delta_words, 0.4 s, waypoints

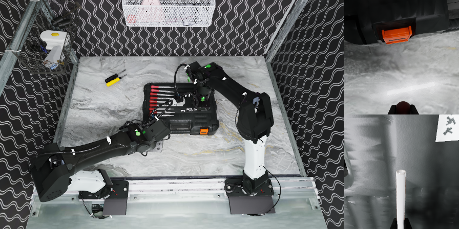R 138 839 492, -1 100 -5, 3 5 100, 5. L -65 839 322, 12 93 36, 99 -8 -14, 11. Camera 944, 1 88 48, 100 -2 0

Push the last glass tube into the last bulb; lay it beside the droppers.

R left 16 up 35 near 9 tipaway 1 cw 13 tipleft 9 close 5 L right 24 up 41 away 59 tipaway 3 tipright 16 close 11
